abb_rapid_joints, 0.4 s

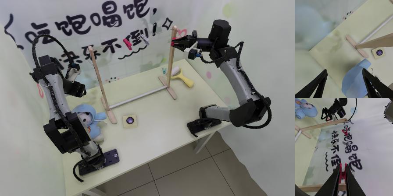R joints -3 54 67 -18 -64 -82, 242 -171 433, 48 87 -4, 20 -7 98, 16. L joints 9 81 86 -76 16 41, 298 307 239, 36 -23 -90, -58 -82 -2, 79. Camera -295 157 878, 55 -20 -81, -35 -94 0
T_ROB_R: MoveAbsJ [-3.5,53.9,67.1,-18.4,-64.4,-82.3], vmax, fine, tool0;
T_ROB_R: g_MoveTo 15.5;
T_ROB_L: MoveAbsJ [8.7,80.6,85.9,-75.8,16.4,41.4], vmax, fine, tool0;
T_ROB_L: g_MoveTo 79.3;

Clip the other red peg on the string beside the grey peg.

T_ROB_R: MoveAbsJ [-3.7,59.3,71.2,-13.3,-74.8,-89.9], vmax, fine, tool0;
T_ROB_R: g_MoveTo 9.8;
T_ROB_L: g_MoveTo 80.0;
